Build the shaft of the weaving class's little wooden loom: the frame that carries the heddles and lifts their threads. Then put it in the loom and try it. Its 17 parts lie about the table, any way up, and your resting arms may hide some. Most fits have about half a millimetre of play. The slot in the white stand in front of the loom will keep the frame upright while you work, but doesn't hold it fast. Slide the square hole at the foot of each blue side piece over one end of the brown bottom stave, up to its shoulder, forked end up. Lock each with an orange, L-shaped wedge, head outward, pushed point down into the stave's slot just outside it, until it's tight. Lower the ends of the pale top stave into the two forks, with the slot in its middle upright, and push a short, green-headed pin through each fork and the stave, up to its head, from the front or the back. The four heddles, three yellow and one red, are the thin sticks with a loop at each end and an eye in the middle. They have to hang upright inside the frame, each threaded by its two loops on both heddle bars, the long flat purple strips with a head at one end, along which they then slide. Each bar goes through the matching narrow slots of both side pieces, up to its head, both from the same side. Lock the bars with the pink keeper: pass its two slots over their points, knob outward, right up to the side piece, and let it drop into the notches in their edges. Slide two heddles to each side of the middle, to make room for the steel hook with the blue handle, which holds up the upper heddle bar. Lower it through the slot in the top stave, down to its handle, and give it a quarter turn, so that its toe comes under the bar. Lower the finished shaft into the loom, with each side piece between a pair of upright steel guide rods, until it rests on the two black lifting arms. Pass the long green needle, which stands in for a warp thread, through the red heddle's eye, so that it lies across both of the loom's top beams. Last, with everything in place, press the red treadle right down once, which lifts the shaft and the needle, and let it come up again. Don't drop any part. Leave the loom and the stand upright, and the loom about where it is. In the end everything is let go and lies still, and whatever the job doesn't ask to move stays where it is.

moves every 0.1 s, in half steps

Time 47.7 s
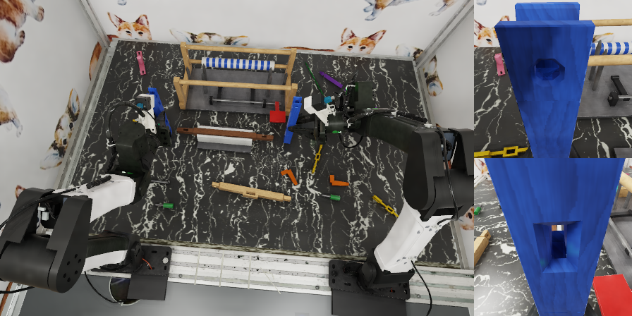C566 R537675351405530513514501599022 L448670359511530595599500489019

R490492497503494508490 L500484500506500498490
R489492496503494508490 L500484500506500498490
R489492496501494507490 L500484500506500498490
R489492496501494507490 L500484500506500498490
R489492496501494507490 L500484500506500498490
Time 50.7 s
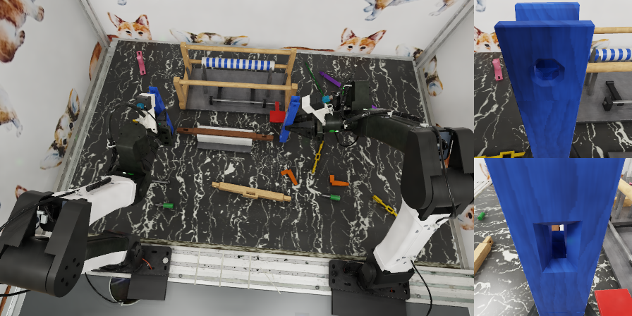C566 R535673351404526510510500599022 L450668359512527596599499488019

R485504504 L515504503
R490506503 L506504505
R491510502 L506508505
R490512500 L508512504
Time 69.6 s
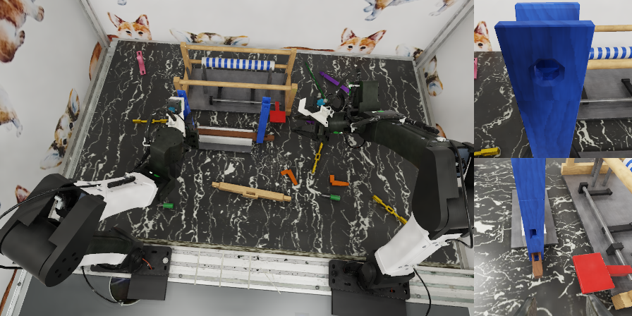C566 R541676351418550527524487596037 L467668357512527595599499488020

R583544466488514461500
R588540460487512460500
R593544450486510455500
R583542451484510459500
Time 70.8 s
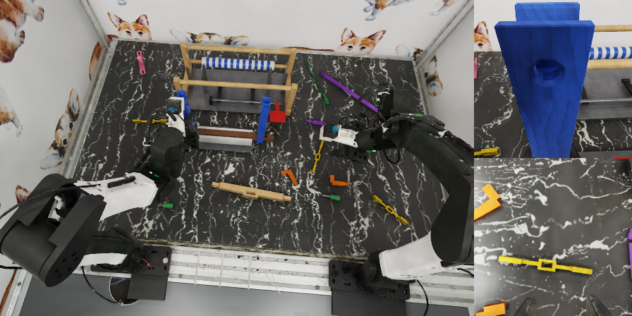C566 R569683336453585524518482597037 L467668357512527595599499488020

R575524404470494465500
R570520408470492468500
R563518411472492471500
R556516416474492472500
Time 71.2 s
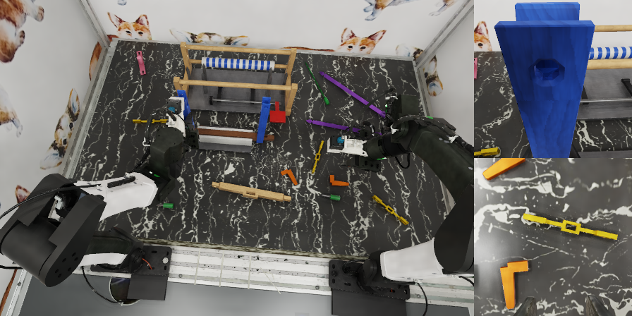C566 R576684328464592518512486598037 L467668357512527595599499488020

R551514422476494476500
R543512431477496480500
R535516437476498486500
R529520440476500488500
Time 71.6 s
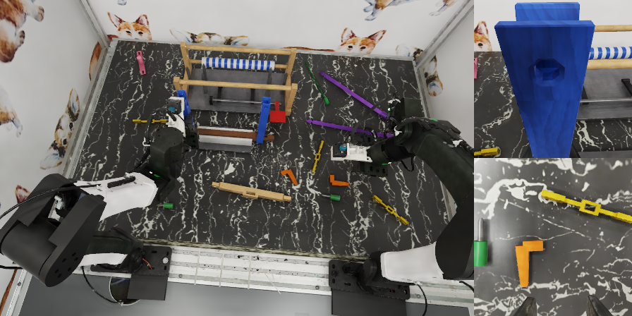C566 R580684324470594514507488599037 L467668357512527595599499488020

R525522440477502490500
R525522440475504491500
R524520443477504493500
R524516449479504493500
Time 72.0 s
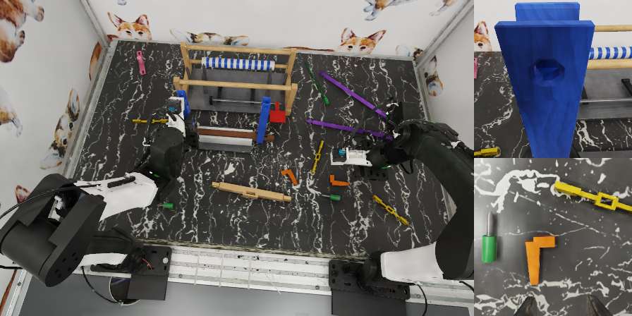C566 R580687321472595510507491599037 L467668357512527595599499488020

R520514451479504493500
R520510454482504493500
R518508458482504493500
R518508458484504495500
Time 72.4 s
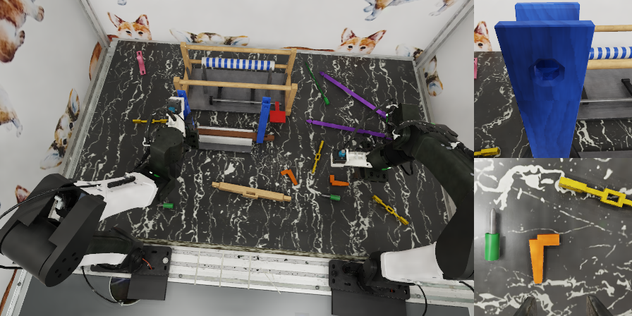C566 R581687320472596509507492599037 L467668357512527595599499488020

R519506460484504495500
R519506460484504495500
R517506459484504495500
R517506459484504495500
R518506461484504495500
R518506461484504495500
R518506461484504495500
R518506461484504495500
R518506461484504495500
R518506461484504495500
R515506463485504497500
R509504470488502497500
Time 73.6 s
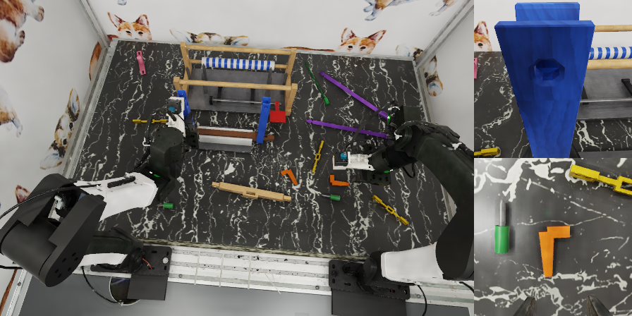C566 R583688317474596506508496600037 L467668357512527596599499488020

R504502479492500499500
R500500487
R500500490
R501500492
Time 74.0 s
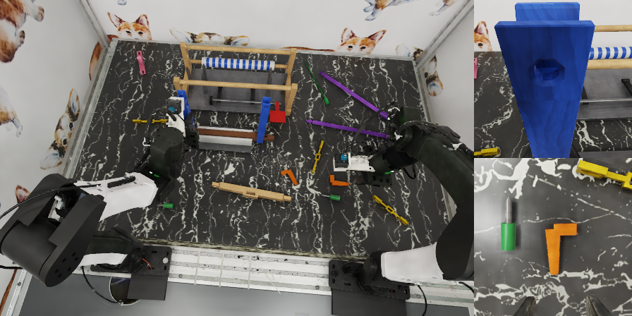C566 R583688316475597504508498600037 L467668357512527596599499488020

R501500492
R501500492
R501500492
R501500492
R501500492
R501500494
R499500496
R500500497
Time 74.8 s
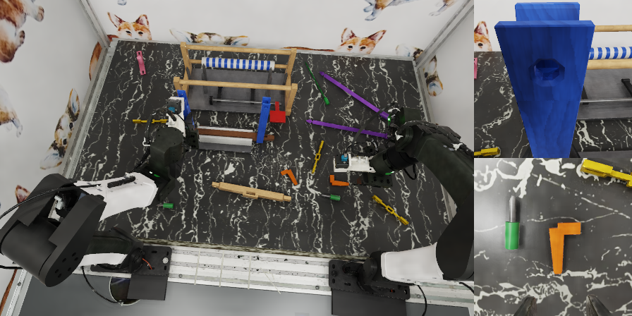C566 R583688316475597503508499600037 L467668357512527596599499488020

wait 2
R497504502
R494508505
R491518507
R490526513501502502500
R487538515
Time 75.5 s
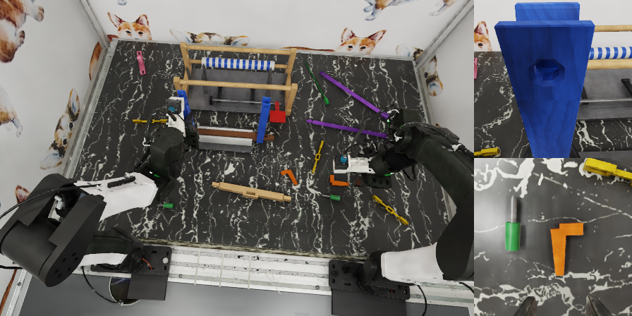C566 R583689315475597503508499600037 L467668357512527596599499488020

R484544515501504502500
R485538514
R487534515
R488532517
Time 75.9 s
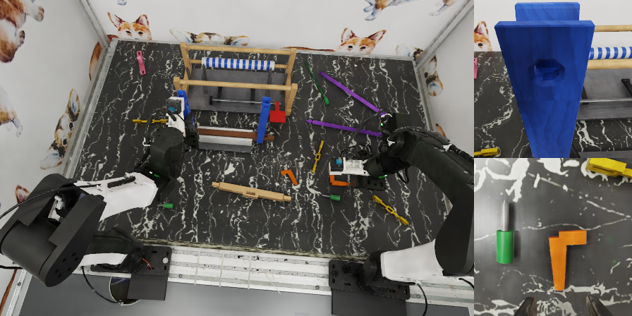C566 R581694316475597503509499600037 L467668357512527596599499488020

R487534513
R487532510
R489526511
R491524507
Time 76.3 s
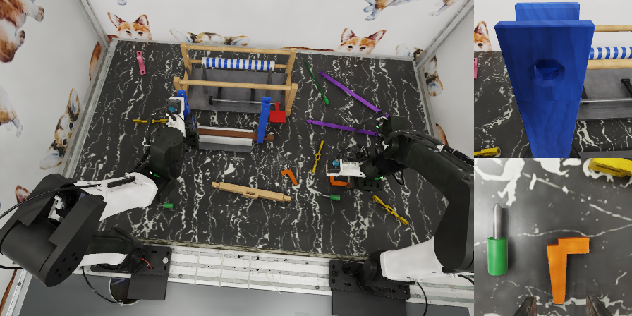C566 R581697316475597504509499600037 L467668357512527596599499488020

R491526502498500501500
R492526499
R492520503
R492514506
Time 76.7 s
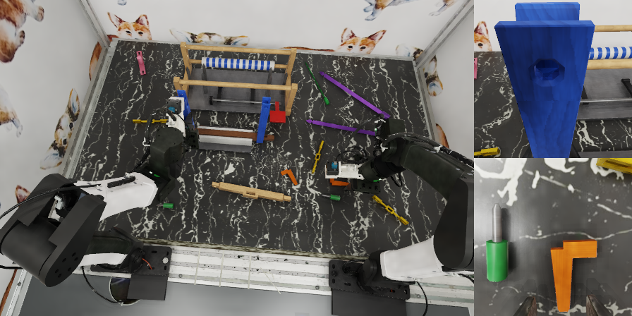C566 R581699315475597503509499600037 L467668357512527596599499488020

R492512506498500501494
R494512505498500501494
R494512505
R494512505
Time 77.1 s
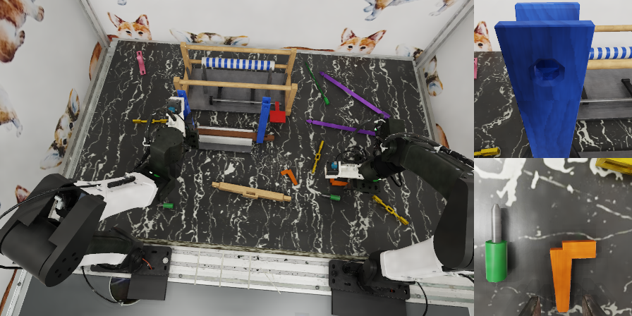C566 R580699315475597503509499600032 L467668357512527596599499488020

R494512505
R494512505
R494510505498500501494
R495506504501500502494
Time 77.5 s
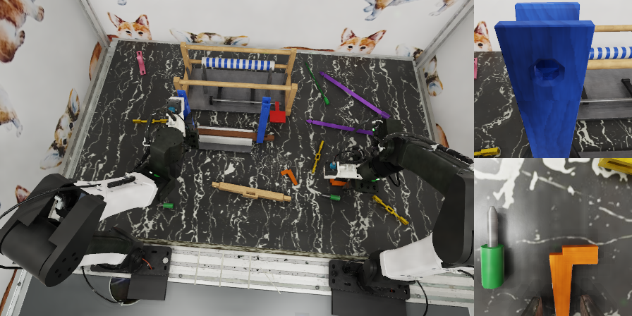C566 R580700315474597502508500600028 L467668357512527596599499488020

R497502502
R497500502
hold
hold
R497498502500502500494
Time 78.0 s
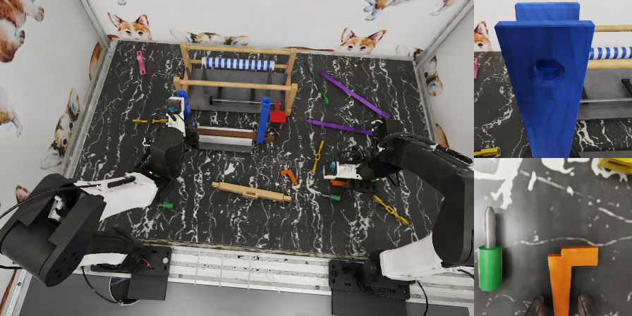C566 R580701315475597503508500600025 L467668357512527596599499488020

R497498502500502500494
hold
hold
hold
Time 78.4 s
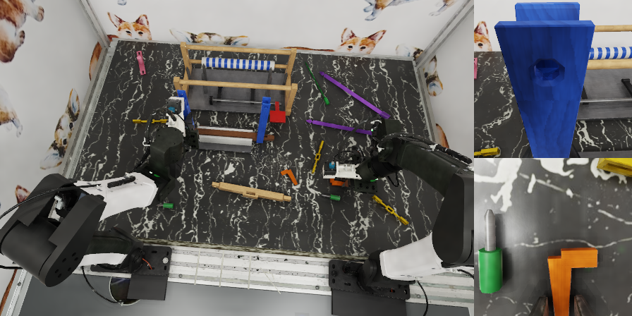C566 R580701315475597503509500600021 L467668357512527596599499488020

hold
R501498502501500502479
R501498502501500502479
R501498502501500502489
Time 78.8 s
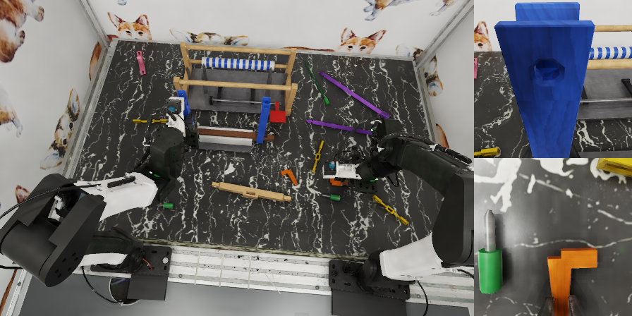C566 R580701315474597503509500600011 L467668357512527596599499488020

R501498502501500502489
R501498502501500502489
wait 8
R501492507504500499490
R503484513507500499490
R503476513 L500500500500500500530
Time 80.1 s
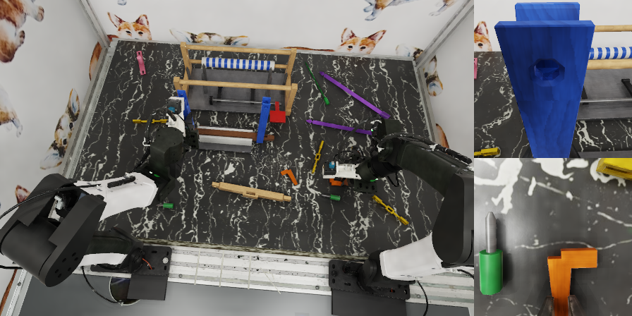C566 R579700316474596503509500600011 L467668357512527596599499488021

R503468510504500499490 L500500500500500500530
R502460509 L496508495497500500525
R501456502 L490520490496498501500
R499450498 L486524478492496503500
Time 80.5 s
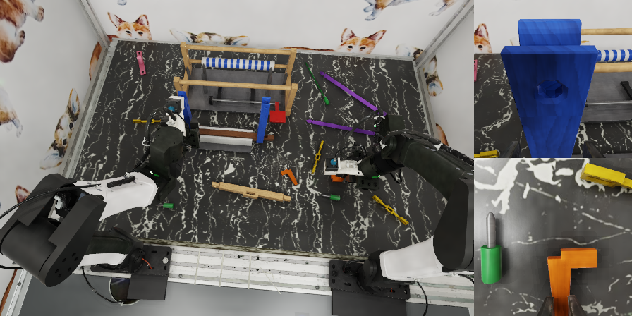C566 R579696317474596505509497600011 L467667357512526596599498488048

R496446495498498501490 L483524465491494505500
R473442508499490511490 L479524450491494505500
R451444518499482518490 L477520442489494506500
R433446524500476526490 L477522444489494506500
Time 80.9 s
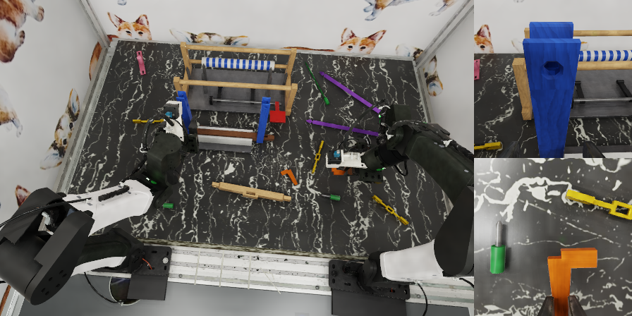C566 R576687321469595506505495600011 L466665352512525596599498488048

R418454525499474528490 L476526450488494507500
R425466518498476527490 L478534459486494508500
R424466519498476527490 L493536468482500503477
R420464521499476528490 L507534477480506498477
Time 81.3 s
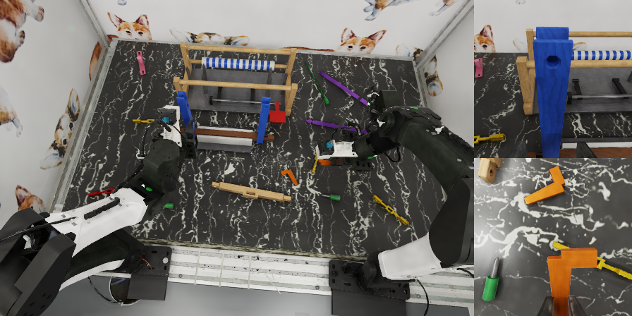C566 R565682326457590504492493599011 L466664348512526596599497488032

R426468522500478526490 L515532481481508495487
R421468519501478527490 L521534478478510492500
R418468515499476528490 L527534476476512488500
R424470513500478526490 L524530476476510488500
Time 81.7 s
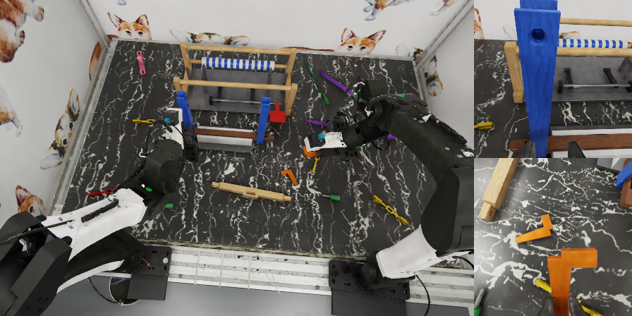C566 R554677330446584500482488598011 L469667346518532593598491485026

R419470513499478528490 L524534469470510488500
R416468509498478530490 L526540462463510485500
R422470507498480527490 L523540462465510487500
R418468505498478527490 L525540458461510485500
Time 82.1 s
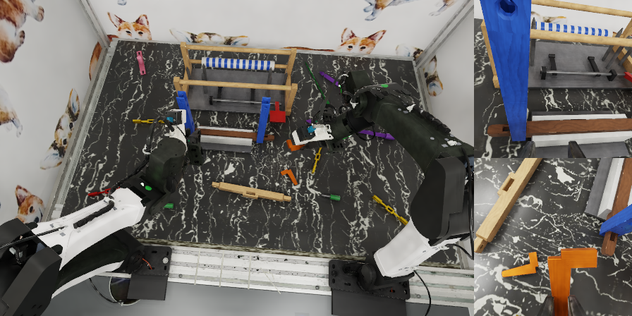C566 R543673333436577495473484595011 L473669343526541588596480481026

R414466501498476530490 L526540455458510485500
R422468500496478528490 L525532458462508487500
R418468498496478528490 L528522458461508482500
R416466497495480529490 L532514457460508481500
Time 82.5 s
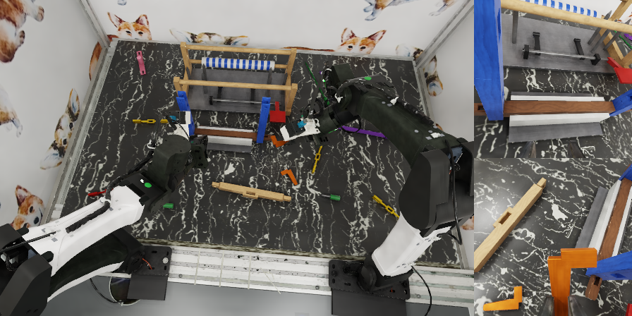C566 R531668334428569488464478591011 L478670339534550579593468480026

R426468496495482526490 L526512462464508483500
R434480490492484522490 L535496460463510478500
R443490486489486519490 L540488457459510476500
R459496486490490513490 L550474456454512473500
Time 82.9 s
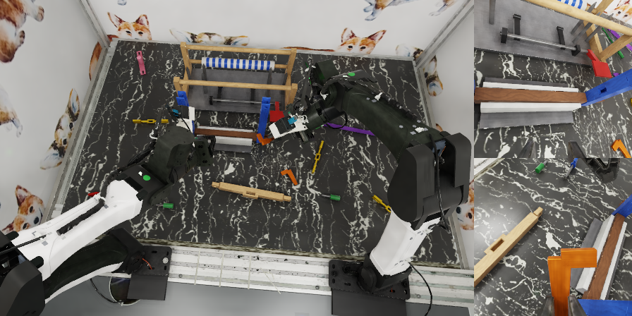C566 R521666334423561481459475588011 L485665336544555571587454482026

R474498490492494509490 L555466457451512470500
R486496495494498505490 L548464458449512471500
R490496497495498504490 L542468457446512473500
R490496497495498504490 L536474455443512476500
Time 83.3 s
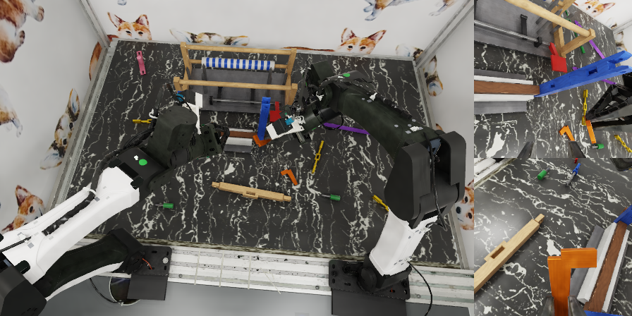C566 R520666333422560480458475587011 L494652334559556558575436486026

R492496499494498502490 L533478454442512477500
R492498496494500502490 L519500460452508487500
R492500496494500502490 L513514462449510489500
R494502495494500502490 L513520465444512490500
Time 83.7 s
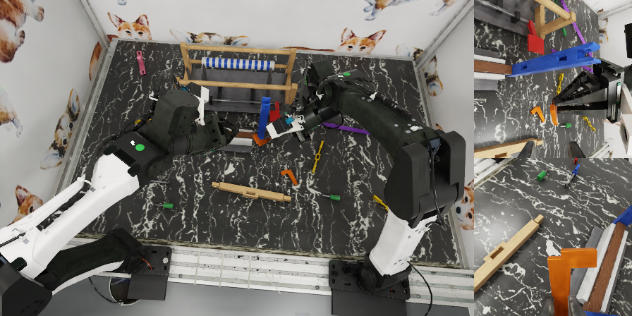C566 R520665333422559480458475587011 L499647331568559544567426495026

R494500495494500502490 L513530477443512491500
R494502495494500502490 L512538483445510492500
R494502495494500502490 L505542481455510497500
R494502495494500502490 L506536478469508499500
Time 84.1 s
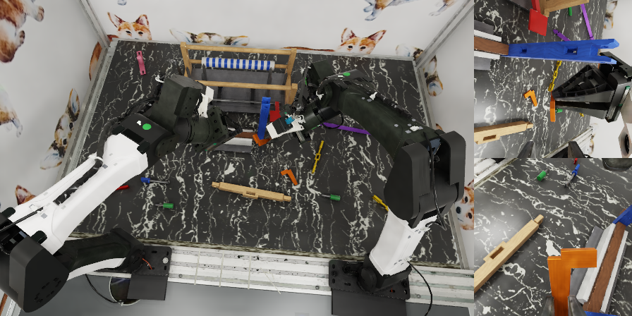C566 R520665333422559480458475587011 L501650332572563529564423508026

R494502495494500502490 L510522480479508499500
R494500495 L514518482486506498500
R494502495 L516520488488506501500
R495502496 L515520491490504500500
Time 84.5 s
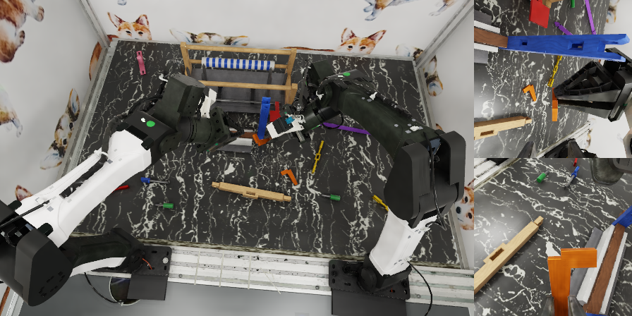C566 R519665333422559479458475587011 L503652331573563525563423510026

R495504496 L518516491493506501500
R495504496 L514512492494504499500
R495504496 L508510491494504499500
R495504496 L504508492
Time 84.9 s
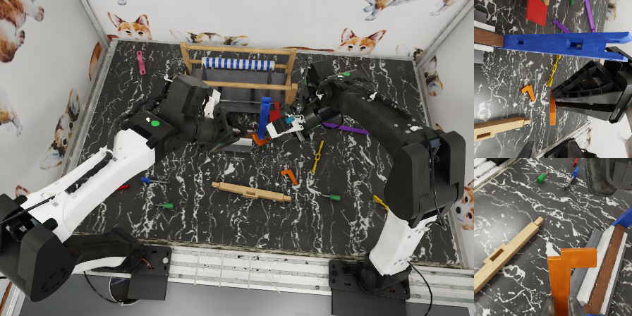C566 R519665333422558479458475587011 L505652331574563524563423509026

R496504498 L503510490493502501500
R498504497 L503512490494502502500
L503512490494502502500
L503512490494502502500
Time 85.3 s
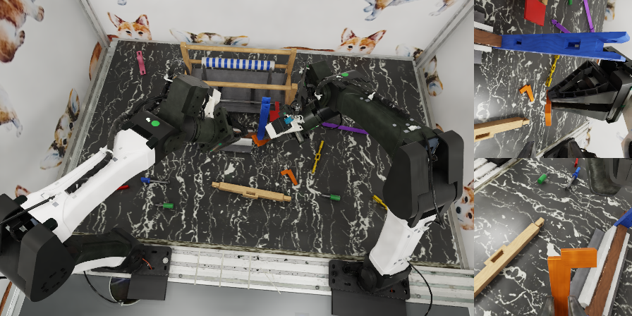C566 R519665333422558478458476588011 L505652331574562524562422509026

L500512490494502502500
L500514490492502503500
L500512490492502503500
L500512490494502502500
L500510490494502502500
L500510490494502502500
L500510490494502502500
L500510490494502502500
L500510490494502502500
L498510491494500502500
L497510492494500502500
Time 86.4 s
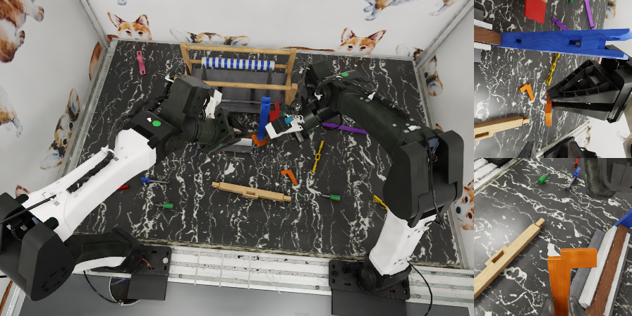C566 R519665333422558478458477588011 L505652331574563523562422509026

L498508494
L498508494
L496508495
L496508495
L496508495
L496508495
L496508495
L496508495
L498508497
L498506497
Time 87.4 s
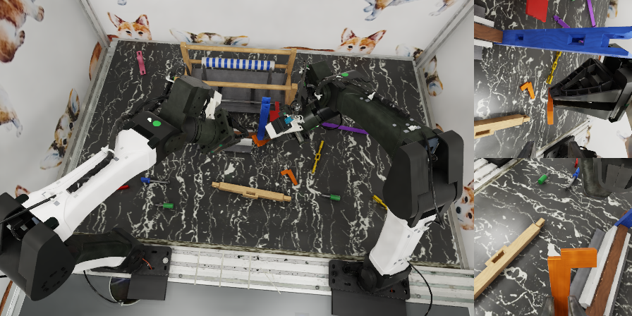C566 R519665332422558478458477588011 L505653330574563523563423510026

L499506498
L499506498
L499504498
L499504498
L499504498
L499504498
L496506501500498503500
L494510502
L499514506501496504500
L506518511504496505500
L515522513504496505500
L522522518505496504500
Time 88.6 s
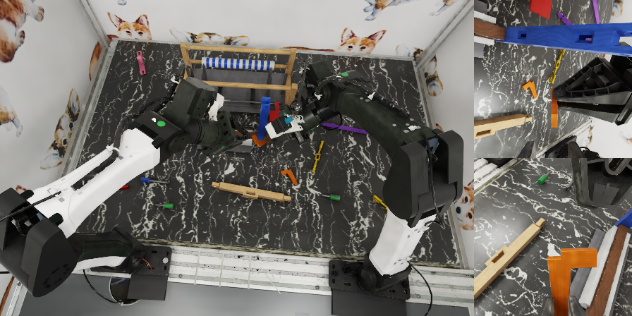C566 R519665332422558478458477588011 L507655330573565521564424511026

L525518519507496499500
L525514519509496498500
L522508518508496497500
L516510518506496498500
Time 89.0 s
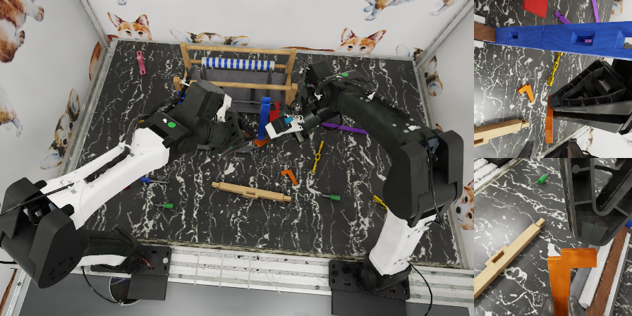C566 R519665332422558478458477588011 L511657331574564521564424510026

L511514514
L510514513503498500500
L512516509
L509518508
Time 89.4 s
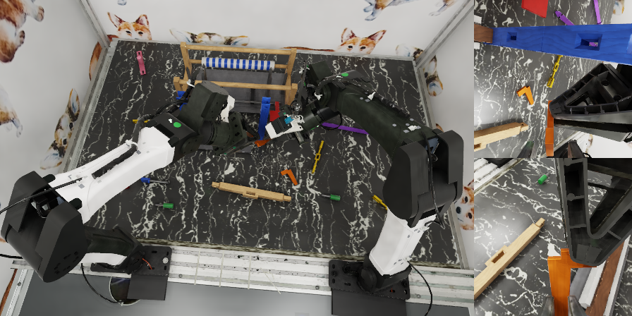C566 R519665332422558478458477588011 L513659331574564520564424511026

L506510508
L502506509
L499506508
L499508508
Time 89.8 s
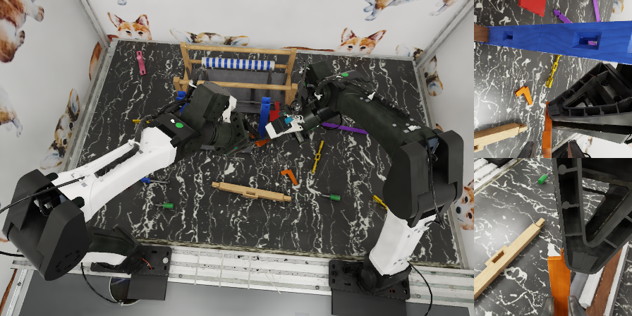C566 R519665332422558478458477588011 L514659331574564520563423510026

L498508507
L496508508
L496508508
L496510508502496503492
L496508508504496502492
L496508508
L496508508
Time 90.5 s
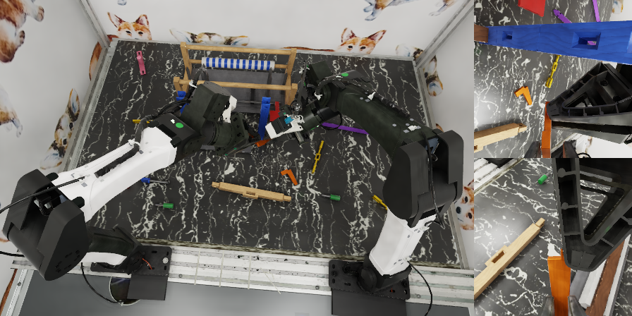C566 R519665332422558478458477588011 L514659331574564520563423510018

L496508508
L496508508
L498506507
L498504504
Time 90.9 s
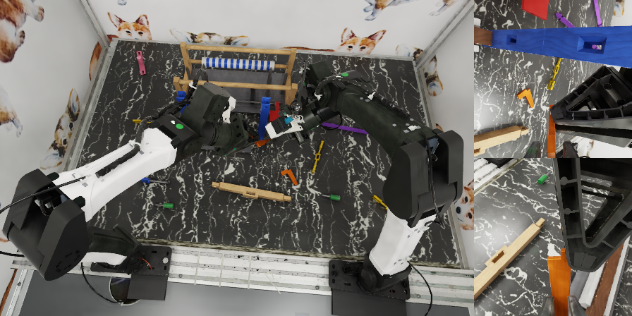C566 R519665332422558478458477588011 L513660332574564522564424510018

hold
hold
hold
L501500502500500500481
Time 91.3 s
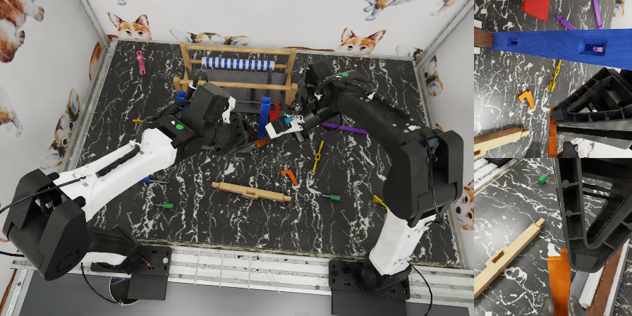C566 R519665332422558478458477588011 L513660332573564523564423510012

L500500500500500500481
L500500500500500500494
L500500500498500501495
L500500500498500501494
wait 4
R500500500500500500520
R500500500500500500520
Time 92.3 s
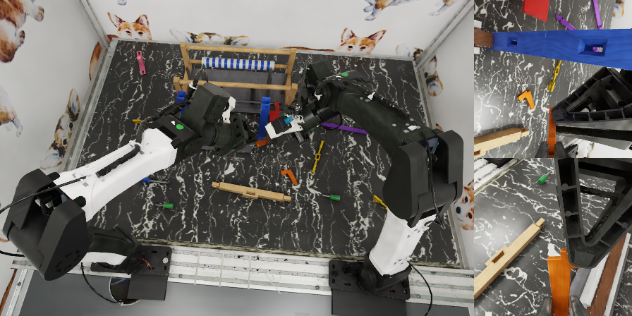C566 R519665332422558478458477588022 L513661332573565522564424511005

R500500500500500500517
L501492502
L504486502
L502486503
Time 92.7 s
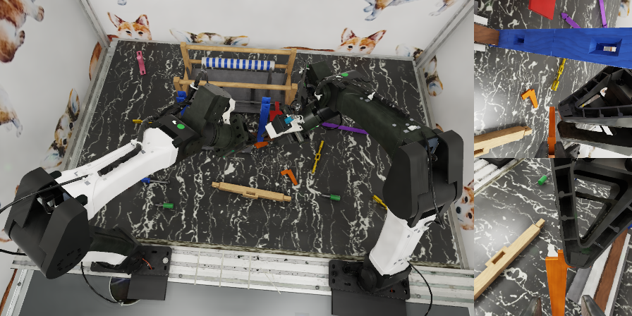C566 R519665332421558478458477588030 L513662332572566522565425512005

R504500505 L502488503
R508500507502502499500 L501490502
R519492508 L501490502
R530484509 L501490502
